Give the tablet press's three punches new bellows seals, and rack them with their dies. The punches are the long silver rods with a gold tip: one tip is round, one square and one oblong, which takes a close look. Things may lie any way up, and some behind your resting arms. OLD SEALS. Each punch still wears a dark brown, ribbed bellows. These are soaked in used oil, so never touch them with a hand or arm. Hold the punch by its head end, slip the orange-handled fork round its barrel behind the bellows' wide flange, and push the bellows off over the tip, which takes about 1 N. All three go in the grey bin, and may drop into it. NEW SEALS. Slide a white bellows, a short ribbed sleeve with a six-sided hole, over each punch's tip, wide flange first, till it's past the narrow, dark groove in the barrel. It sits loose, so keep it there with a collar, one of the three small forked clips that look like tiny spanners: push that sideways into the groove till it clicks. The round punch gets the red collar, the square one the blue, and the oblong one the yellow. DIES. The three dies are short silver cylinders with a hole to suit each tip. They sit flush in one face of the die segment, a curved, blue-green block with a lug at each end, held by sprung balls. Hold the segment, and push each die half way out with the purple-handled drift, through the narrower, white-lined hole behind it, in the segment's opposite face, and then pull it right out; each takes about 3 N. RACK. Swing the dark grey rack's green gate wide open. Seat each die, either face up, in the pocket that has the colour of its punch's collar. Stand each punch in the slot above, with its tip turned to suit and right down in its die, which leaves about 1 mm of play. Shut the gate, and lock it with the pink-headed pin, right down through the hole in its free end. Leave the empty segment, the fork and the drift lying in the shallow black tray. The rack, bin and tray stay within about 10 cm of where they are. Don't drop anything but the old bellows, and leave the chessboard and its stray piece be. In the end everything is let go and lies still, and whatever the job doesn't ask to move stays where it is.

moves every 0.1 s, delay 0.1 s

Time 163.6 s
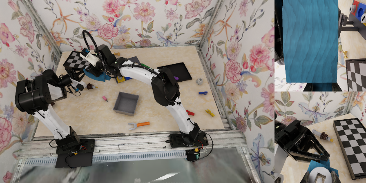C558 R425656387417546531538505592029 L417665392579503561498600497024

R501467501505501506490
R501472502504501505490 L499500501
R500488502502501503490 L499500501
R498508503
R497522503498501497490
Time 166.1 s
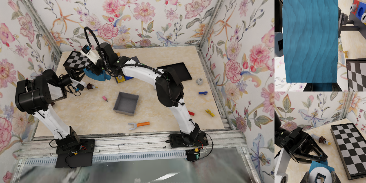C558 R429649386417542536541504591029 L417665392579503561498600498024

R581467504505527510490
R585473507506530511490
R583494509504531510490
R579510510503532508490
R563532517501530505490
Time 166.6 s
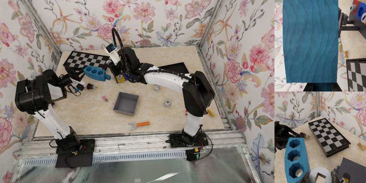C558 R460646386430536561567505574029 L417665392579503561498600498024

R551547523499529502490
R540557527498527500490
R535565529497526499490
R532576526494523495490
R531580522493520493490
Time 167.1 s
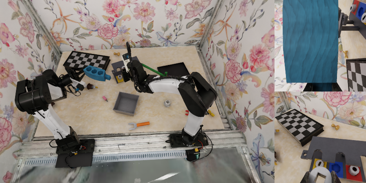C558 R476668394453540579587507549029 L417665392579503561498600498024

R520562525495516494490
R511546529497512496490
R501527533500509499490
R494513537503507501490
R494511532503506501490
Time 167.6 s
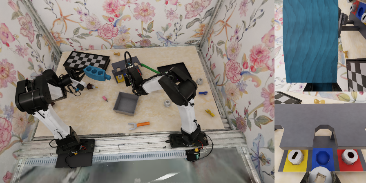C558 R480692403469550581594503535029 L417665392579503561498600498024

R496518526501505499490
R499523518499504498490
R501525514499504498490
R503516509500503498490
R504508507500503499490
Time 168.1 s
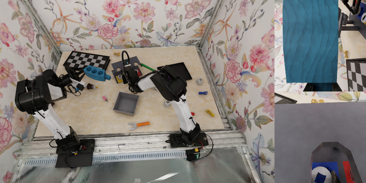C558 R476699411471550582595503532029 L417665392579503561498600498024

R505501505
R505499505
R505501504
R505501504
R504501503
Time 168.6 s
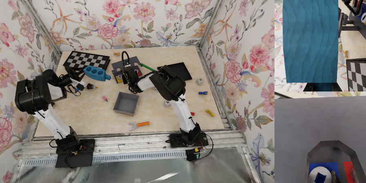C558 R477700412472550582595503531029 L417665392579503561498600498024

R503502502
R502504500
R501504500
R500502500
hold
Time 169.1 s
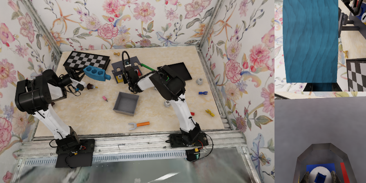C558 R478700413474550583596502529029 L417665392579503561498600498024

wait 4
R501502500
R502503500
R502503500
R501503500
R500503499
R500503499
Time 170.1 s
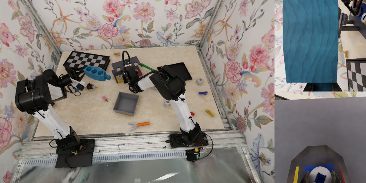C558 R478700413474550583596502529029 L417665392579503561498600498024

R500502499
hold
hold
hold
R500502499
R500502499
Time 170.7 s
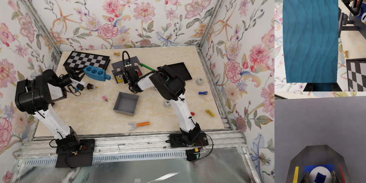C558 R478700413474549583596502529029 L417665392579503561498600498024

R500502499
R500502498
R500503498
R500506498
R500509499499500499490
R500511499
R499511499498500498490
R500508499
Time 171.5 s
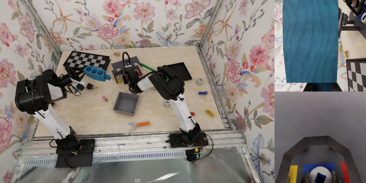C558 R478702413474550583596502529029 L417665392579503561498600498024

R500505499
R500504499
R500504499
R500503499
R500503499
R500503499
R500503499
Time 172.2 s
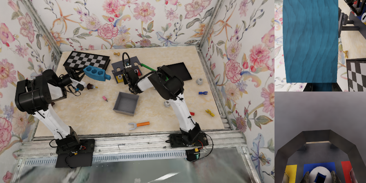C558 R478703413474550583596502529029 L417665392579503561498600498024

R500503499
R501503499
R501503499
R501503499
R502503499
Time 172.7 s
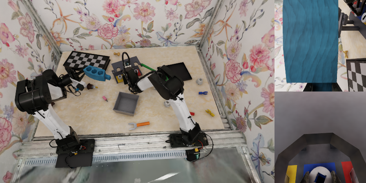C558 R478703413474551582596502529029 L417665392579503561498600498024

R502503500500501500514
R502503500500501500513
R501503499500500500512
hold
R500488494501499501500
R500476489502498502500
R504468477502497501500
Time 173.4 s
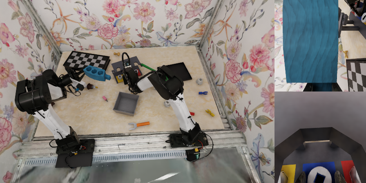C558 R478704413475551582596501529041 L417665392579503561498600498024

R505461467501495501500
R503458451497488497500
R501458441494483494500
R492451434491475491500
R482448432488469489500
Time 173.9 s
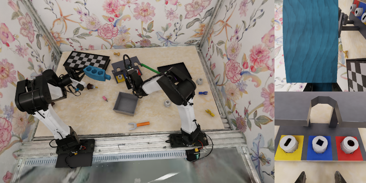C558 R483698399473558577594497535041 L417665392579503561498600498024

R476446432486464488500
R476448432485463487500
R477447442484464488500
R479447450484466489500
R480447466485469491500
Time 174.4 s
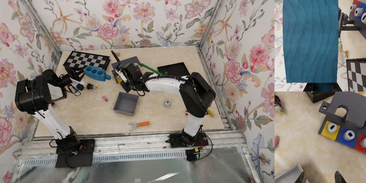C558 R475677376457574551570492571041 L417665392579503561498600498024

R481447475485472492500
R477453489488476495500
R475459497491480498500
R477486499491485498500
R477506498492489497500
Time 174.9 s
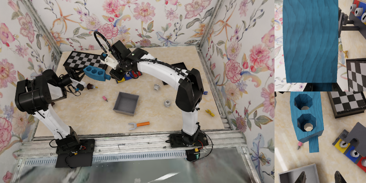C558 R463656375450581532549495587041 L417665392579503561498600498024

R485513493493492497500
R492507492495495499500
R496493491498496502500
R494482493500496505500
R493481494501496506500
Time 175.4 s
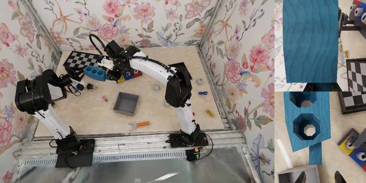C558 R459663376455586523543499590041 L417665392579503561498600498024

R493481494501496506500
R495484495501497505500
R496485496501498504500
R497486498502499504500
R499488499502500503500
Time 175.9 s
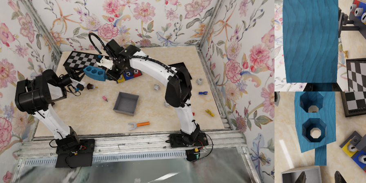C558 R458661375452585520540501591041 L417665392579503561498600498024

R500492499
R500496500
R500501501
R500504501
R501505501
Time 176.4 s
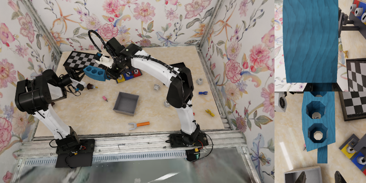C558 R457657375449583522540500592041 L417665392579503561498600498024

R501506501
R501506501
R501504501
R501502501
R501502501
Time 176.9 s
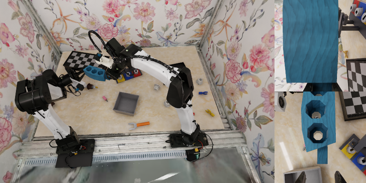C558 R457657375449583522540501592041 L417665392579503561498600498024

R501502501
R497510503499500498500
R494518505498500497500
R490525507497500497500
R487530509497500496500
R486528509497500497500
R487522508498500498500
R490512506
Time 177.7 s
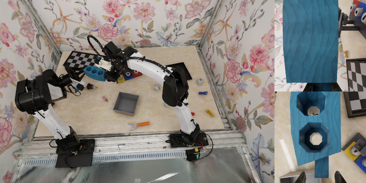C558 R455666376453586519540502592041 L417665392579503561498600498024

R492505505
R494503504500500500460
R494503504500500500460
R495506503499500499480
R495506502499500499483
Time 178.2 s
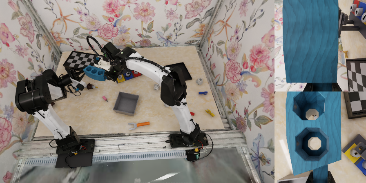C558 R454666377453586519540502592018 L417665392579503561498600498024

R496506502499500499483
R498506501499501499483 L502500500
R499506501 L502500500
R500506501 L503500500
R500505500 L503499499
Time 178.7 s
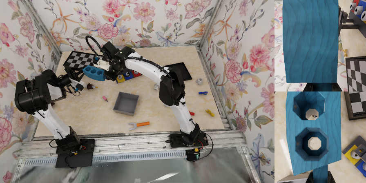C558 R453666377452586518539502592018 L416666392578503562498600497024

R500505500 L502499499
R499504500 L502499499
R500504500 L502498499
R500504500 L502498500
R500504500 L502498500
R500503500 L502498499
R500503500 L502498499
R500503500 L502498499
R500503500 L502498499
R500503500 L502498499
R500503500 L502498499
R500503500 L502498499
R500503500 L502498499501501500518
R500503499 L502498499501502500518
R500503499 L502498498501502500516
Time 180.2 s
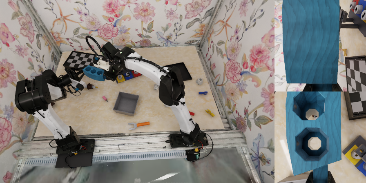C558 R452668378453586518540503591018 L417666393578503563499600497033

R502495499 L497499498
R502494498 L482502490495494497500
R502494498 L467506483489488494500
R512484496502497501490 L459512478476481485500
R524473496504497501490 L454517481464475477500
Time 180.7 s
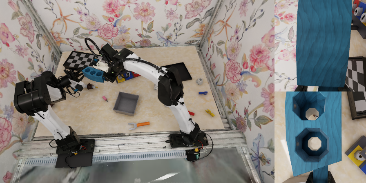C558 R451669377453587517540504592018 L415666391577503564501600494042

R546468502505497499490 L466523491453473468500
R562458510506497500490 L476527499445473462500
R571448520510495503490 L482537502439472456500
R575446523512493506490 L484544502436471453500
R577454520513491506490 L483546500435468453500
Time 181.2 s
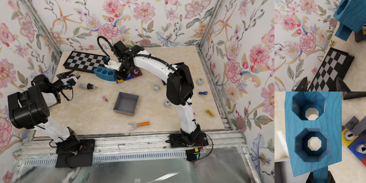C558 R471668381460590517540501592018 L406665386561512578544577454042

R576464517512489505490 L483545499436466454500
R575470516513488505490 L482542498438464456500
R573471517514488505490 L482539497439462458500
R573471516516488505490 L482540495440460460500
R571469517518488505490 L482539492441459462500
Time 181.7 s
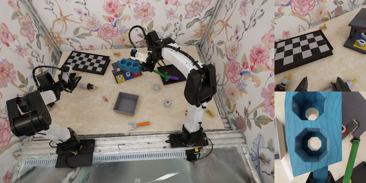C558 R507666392461590522538494592018 L403673388547535581586503449042

R570468517520489505490 L482539489442456465500
R569468519521489504490 L482538487442455468500
R570470520522490503490 L482539485442453472500
R570471521522492502490 L481541482442452475500
R565489520516494502490 L481544478441450479500
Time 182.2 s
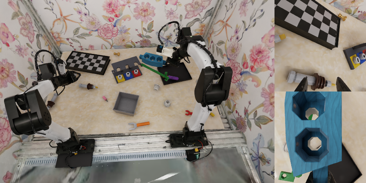C558 R542664401462586534538481591018 L400677391534562571584447506042

R560507519510495503490 L481543475441449483500
R547533518502495505490 L481539474443448488505
R538549517497496507490 L481536472444447493505
R530551515496497508490 L482533479451453499500
R527548514496499509490 L483530487457459503500
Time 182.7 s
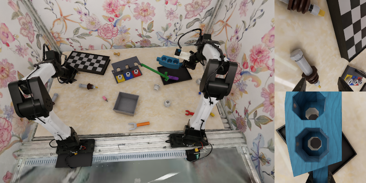C558 R568682407464588532541484590018 L397683393521587544546452574046

R516536513498499509490 L485537486463471505500
R507526513499498509490 L486545483467480505500
R498504511503497508490 L487540474473489505500
R494488511506497507490 L487530472479494505500
R494479509507497506490 L488517474485497505500
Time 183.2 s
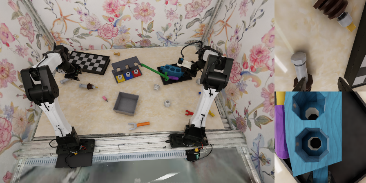C558 R575703408460589521543498590018 L397691398514596523521474594046

R494479508506498505490 L488512478488499505500
R494479507506498506490 L488512479489500505500
R494479507506498506490 L489512479489500505500
R494480506505498505490 L490511482490500504500
R494484504504498504490 L493510485492501502500
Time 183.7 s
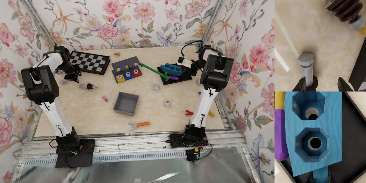C558 R575701410459588524542495591018 L396693395511598517519481596046

R496488501502499503490 L496508489494501501500
R497492499 L497503494497501500500
R499493499 L498501497
R501494500
R501495501
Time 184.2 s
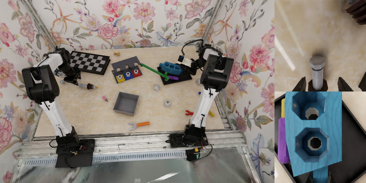C558 R573699411455586524541496591018 L395695391509599511520488597046

R501497501
R501499500
hold
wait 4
R504507498498501501490 L499511499497499499500
R507513497495501502490 L497521498494499499500
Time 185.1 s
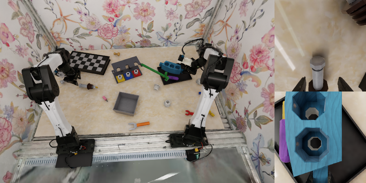C558 R573698411455586525541495591018 L395695391509599511520488597046

R507518497494501502490 L497529497492499499500
R505524497494501502490 L498529499493499499500
R500533495493500503490 L499520501496499499500
R497537493492499503490 L499512504498499499500
R497533494492499503490 L499504505
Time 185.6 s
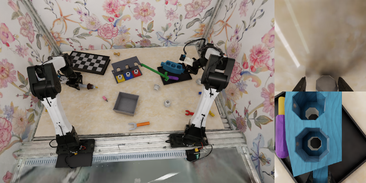C558 R576699411455586525542496590018 L394707389511599500519498598046

R497527494494500502490 L499500505
R498521496495500502515 L500499503500500500460
R498518496496500501515 L500500502500500500460
R498519495495500502513 L501500501500500500473
R499519495495500501500 L500500500500500500474
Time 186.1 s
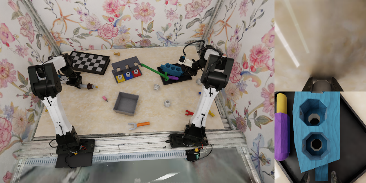C558 R575701411454585524542498591031 L394707390512599500519497598027

R503506493498501499500 L500500500500500500473
R507489492501502498500
R510472492505503496500
R513457493509503495500
R511460496508502495500 L500486500503500501490
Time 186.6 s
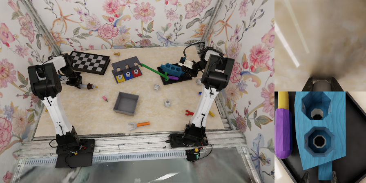C558 R576701409454585524544499590031 L394707390512599500519497598027

R507474498506501496500 L500473500507500501490
R503491497 L500462501510500502490
R501498497 L500451501512500502490
R501498497 L500458502511500502490
R501498497 L500472499507500501490
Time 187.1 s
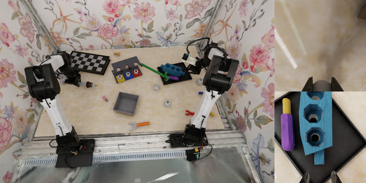C558 R578693409456585530545492589031 L394700391511599507519491598027

R501498497 L501486496
R501497498 L501492495
R502495499 L501492495
R502496500 L501492495
R502497500 L501491497
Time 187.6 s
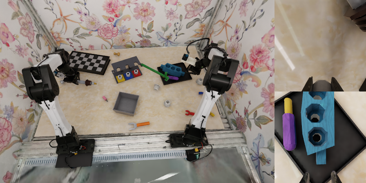C558 R578693409456585530545492589031 L394697391510599510519489598027

L500490500
R502502499 L500493501
R501502500 L500497500
hold
hold
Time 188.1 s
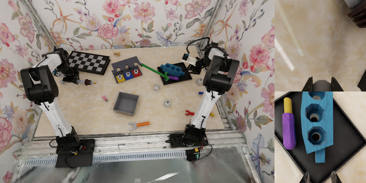C558 R578693409457585530545491589031 L394695391510599512519487597027

hold
R494492488501502501500
R488484476503503501500
R479471456506504501500
R474458449511505500500
R470455446516505500500
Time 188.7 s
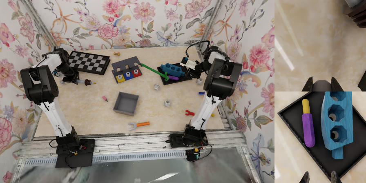C558 R574689396457585531546491588031 L394695391510599512519487597027

R468456447519504500500
R457466454520499501500
R446474459521494502500
R432488466517486505500
R423498470514480507500
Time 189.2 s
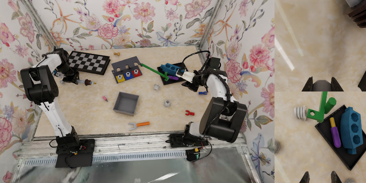C558 R559675371460577550545469584031 L394695391510599511519487597027

R423505470511476509500
R425509465510475510500
R430510458509475512505
R433510453509474513505
R440512447509473513500
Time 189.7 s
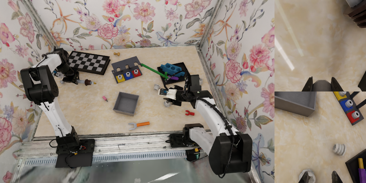C558 R530681351439567541516460590034 L394695391510599511519487597027

R445514443508471514500
R455519446503473511500
R462523449499474509500
R474522467492483503500
R483518482489490500500
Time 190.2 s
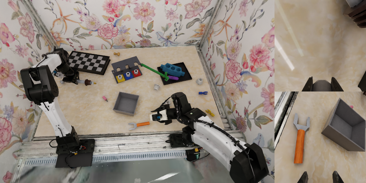C558 R513692327421560516485457589036 L394695391510599511519487597027

R489507497492496500500
R491498502496498502500
R491489504501498505500
R491487504502498505500
R492488503502498505500
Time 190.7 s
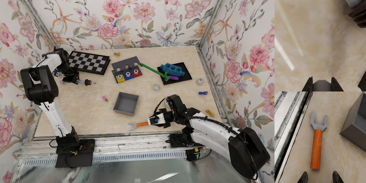C558 R512699323424565506480468592036 L394695391510599511519487597027

R492488503501498505500
R493490502501498504500
R495493502500499503500
R497497500
hold
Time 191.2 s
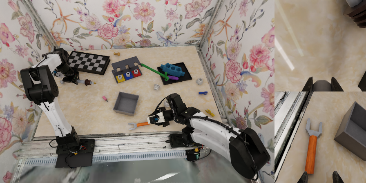C558 R510695324421561506480464591036 L394695391510599511519487597027

hold
hold
hold
R499505499496499497500
R498510499492498495500
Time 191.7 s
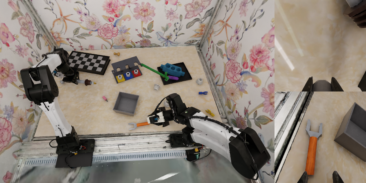C558 R510695324421561506480465592036 L394695391510599511519487597027

R496514499490498493500
R495514499490497493500
R494514498490497493500
R495515499490497492500
R495515499491497493500
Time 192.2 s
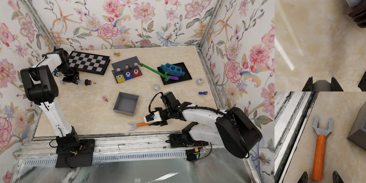C558 R508701323428569492473483595036 L394695391510599511519487597027

R497516498491497493500
R498513497493498494500
R499510497494498495500
R500508497495498496500
R501509497495499496500
